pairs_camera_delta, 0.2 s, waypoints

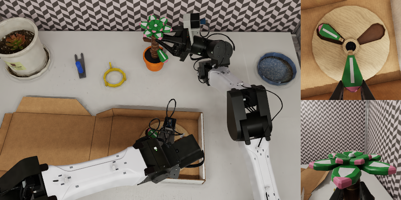R 30 -193 842, -96 -20 -18, 9 -87 48, 24. L 35 167 787, 10 12 99, 97 23 -12, 25. Camera 851, 0 -46 -89

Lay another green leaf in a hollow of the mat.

R: position x=+0 y=+0 z=+0 grip=-12 | L: position x=-2 y=+0 z=+0 rotation rx=+0.1 ry=-0.8 rz=+0.0 grip=-6
